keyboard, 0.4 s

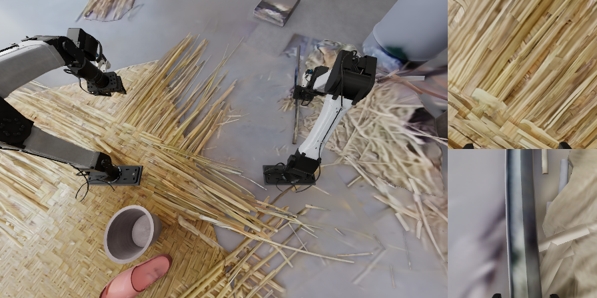R 428 721 610, 6 83 56, 98 5 -18, 33. L -455 524 455, -6 97 24, 98 1 20, 59. Camera 746, 0 93 36, 100 0 0

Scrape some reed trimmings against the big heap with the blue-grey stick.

R> d8 r3 s11 e1 x33
